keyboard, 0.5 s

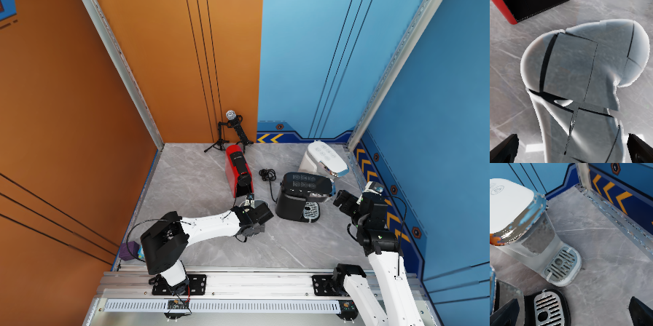R 402 689 378, 23 53 82, 86 27 -42, 95. L 7 838 356, 4 88 48, 99 1 -11, 95. Camera 896, -1 78 63, 100 1 0

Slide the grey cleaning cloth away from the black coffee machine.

L> a39 f24 s1 q7 j1
